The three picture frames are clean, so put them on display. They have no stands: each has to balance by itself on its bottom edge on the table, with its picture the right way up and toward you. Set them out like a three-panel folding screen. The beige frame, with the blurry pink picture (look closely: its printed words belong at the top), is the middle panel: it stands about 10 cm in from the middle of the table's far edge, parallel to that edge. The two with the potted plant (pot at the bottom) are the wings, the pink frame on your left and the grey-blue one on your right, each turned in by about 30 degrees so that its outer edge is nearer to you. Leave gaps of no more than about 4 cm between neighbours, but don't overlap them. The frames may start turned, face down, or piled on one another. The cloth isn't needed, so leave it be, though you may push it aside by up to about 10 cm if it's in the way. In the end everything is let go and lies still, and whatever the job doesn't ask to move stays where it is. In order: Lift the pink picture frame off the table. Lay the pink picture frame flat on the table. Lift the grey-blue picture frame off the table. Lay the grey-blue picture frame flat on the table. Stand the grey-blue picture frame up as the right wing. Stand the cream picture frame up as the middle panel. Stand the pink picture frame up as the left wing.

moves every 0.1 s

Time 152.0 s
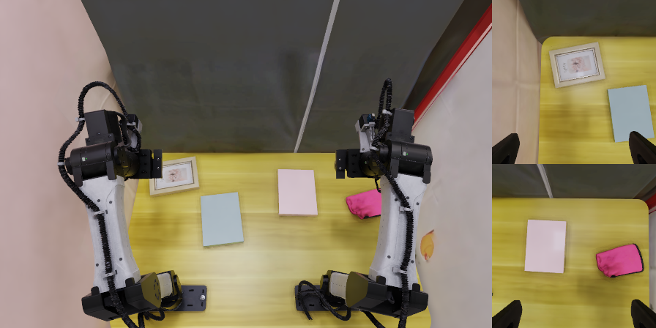C558 R571666355498588547600502502094 L434664355499587548600500502094

R498512505496499504476 L513507503498502496487
R496524510493499508476 L526515507495503492487
R493535515490498512488 L537522510493504489494
R493526513493497511500 L529517509495502490500
R492523514495498512471 L529517509495501489487
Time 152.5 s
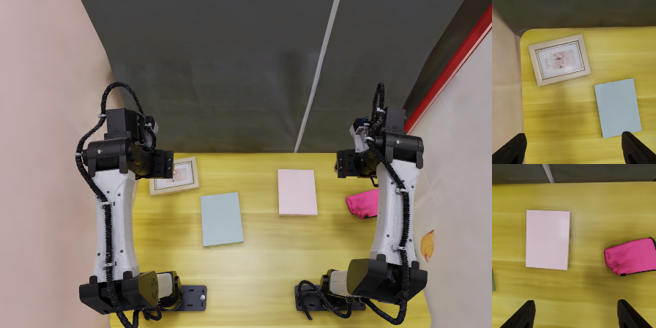C558 R571676358492593536600508502063 L443670357506590542600494497079

R491523515495497514471 L533517510495501488486
R490531517493497516485 L540521511493503486492
R492525514494497513500 L533518509494502488500
R491526512494497514470 L532517509494501488486
R490525511495497515470 L535517508494501487486
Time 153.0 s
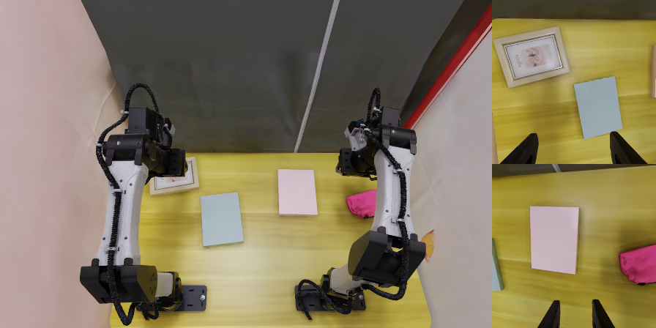C558 R570687362480594526598521502020 L453677360517592535599483496059

R490533512493497517485 L542521509492502486493
R491526509494497514500 L534517506493502489500
R490527508494497515487 L534517506493501489484
R490527507494497516487 L537516506493501488484
R490535507492497518500 L543521506491502487492
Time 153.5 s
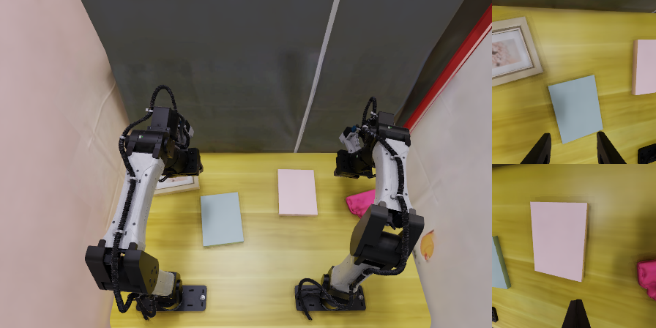C558 R569699366467593516594534501000 L466684362528592527596473494040

R490528504493497515500 L534517505493501489500
R490529503493497515500 L534517504493501489484
R489529503494498516500 L537516504493501488484
R489538502492498519500 L544519505492502487492
R490530500492499516500 L536516503493501489500
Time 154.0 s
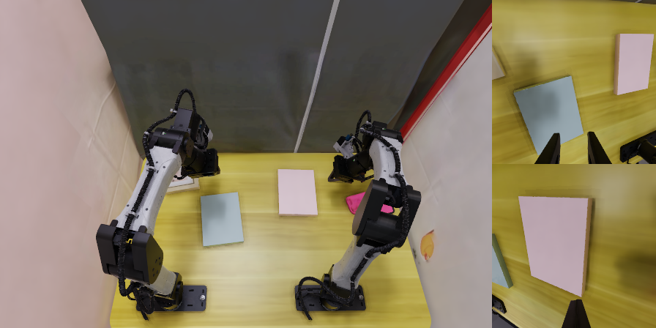C558 R568714368454589504589546499000 L479692364538591518593463494024

R491529499495499513500 L535516503493501489485
R491529500498500511500 L536514504494500489485
R491537499498500511500 L543518504493501488493
R493532499497500510500 L537516502493502490500
R494518500499500508500 L537516502493502489492
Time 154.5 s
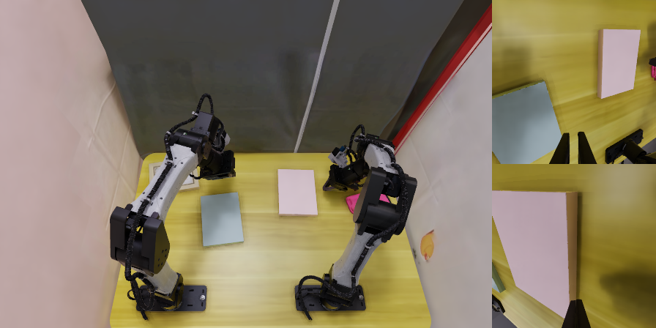C558 R567728367449586499586551497000 L492698366546588512589454494004

R494503501501501507500 L539516503494501488492
R494497499501501506500 L544519503494502487500
R493497497499501507500 L536516501494502490500
R493496496498501507500 L535517502494502490500
R493495496498501507500 L537518503494501489500
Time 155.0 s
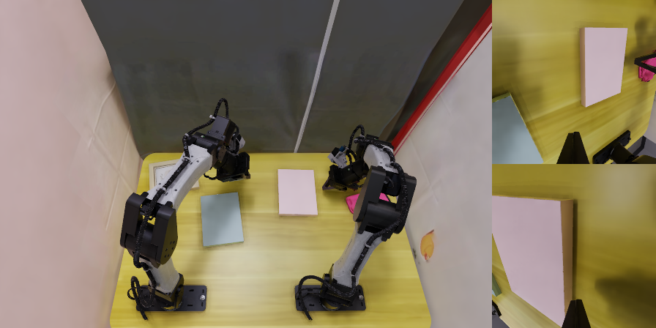C558 R567729369449586501586551499000 L503705367553584508585447495000

R493495496498501507500 L542523503493502488500
R493495496498501507500 L534518501494502490500
R493495496498501507500 L532521501494502491500
R494496495498501506500 L531523502494501491500
R495497495497501504500 L533527503493501492500
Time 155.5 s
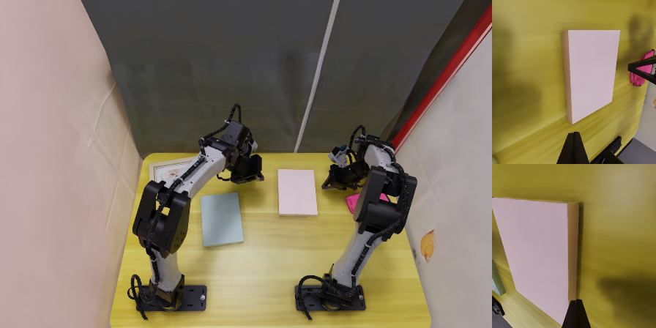C558 R566728369446584503584554499000 L515714369561580503580440497000

R496498494497501503500 L527525500493502493500
R496499494497500502500 L520523498494502494500
R496499494497500502500 L513519499496501494500
R497499493496500502500 L510519498497501495500
R497499493496500502500 L508520497496501496500
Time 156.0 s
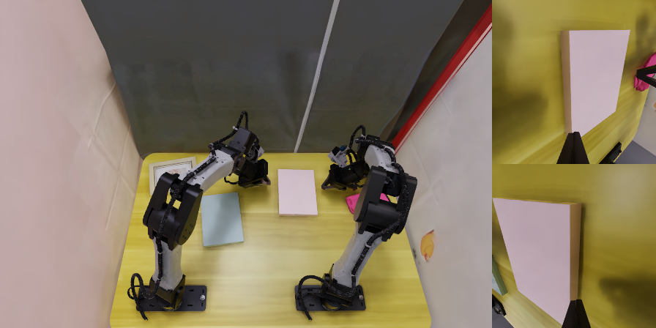C558 R566728369445584503584555499000 L520723370563578501578437498000

R497500493496500502500 L508518497497501497500
R497500494497500502500 L508514496497502497500
R497500494497500502500 L508513495497502497500
R497500494497500502500 L507513495496502497500
R497500494496500502500 L507515495496502497500
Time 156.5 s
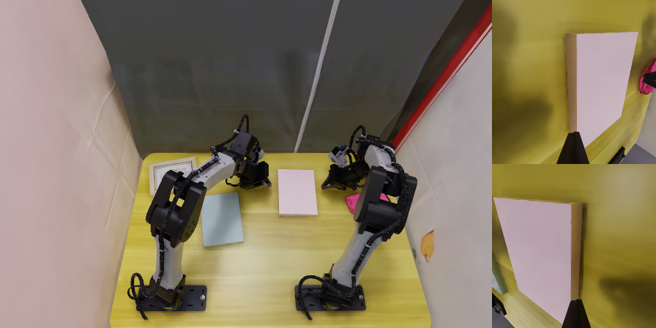C558 R566728369445583503583555499000 L521727371564577501577436498000

R498500494496500501500 L506515494496501497500
R498500494497500501500 L506511494496501497500
R498500495497500501500 L506508494496502497500
R498500495497500501500 L506505495496502497500
R498500495497500501500 L506505494496502497500
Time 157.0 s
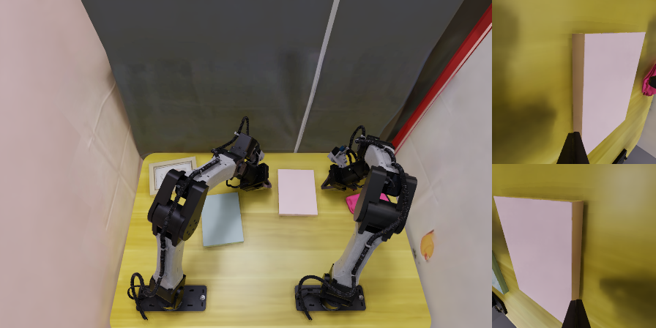C558 R566728369445583502583555499000 L522729371564577501577436499000

R498500495497500501500 L505504494496502498500
R498500495497500501500 L505503494496502498500
R499500496 L505504494496502498500
R499501497 L505504494496502498500
L505504494496502498500
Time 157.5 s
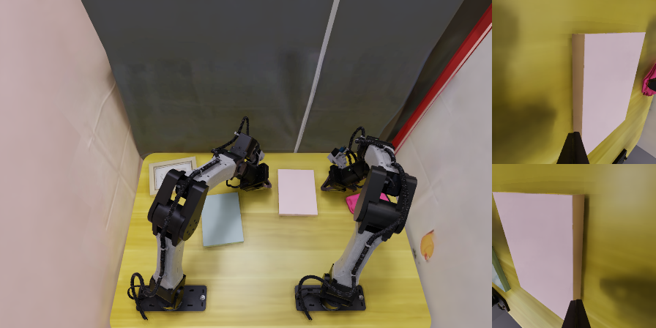C558 R565728368444583501583556497000 L522729371564577501577436499000

L505504494496502498500
L505504494496502498500
L504503495497502498500
L503500497498501498500
L502498499
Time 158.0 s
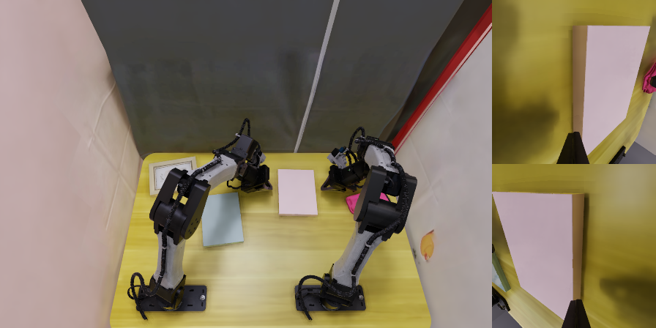C558 R565728368444583500583556497000 L523730369565576498576435499000

L501498500
L501498500
L501498500
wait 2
R499511498500502500500 L505510502500501500500
R498522497 L509521503500502500500
R499524498 L508522503
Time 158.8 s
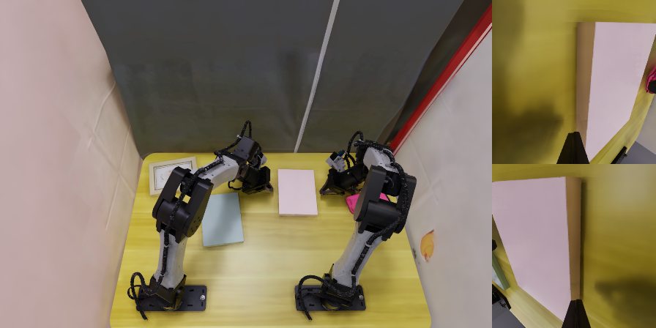C558 R564731365443582497582557495000 L524735368565576495576435500000

R501519505503502499500 L506516504
R503513511505502498500 L504506506503501498500
R503511511505502498500 L503504506503500498500
R500509510504502498500 L504504504
R496507508504502499500 L506504502
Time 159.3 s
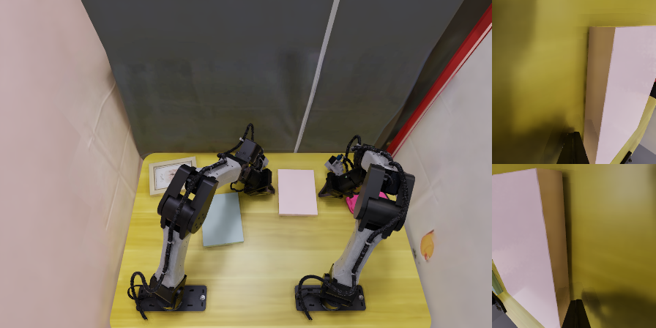C558 R564735365443582498582557495000 L525738369565576496576435499000

R492505508504502499500 L509503501
R490503509504502499500 L512502501
R486499509504501501500 L515497501502502497500
R483495509504501503500 L517494501503503496500
R483493508504501505500 L517491502503503494500
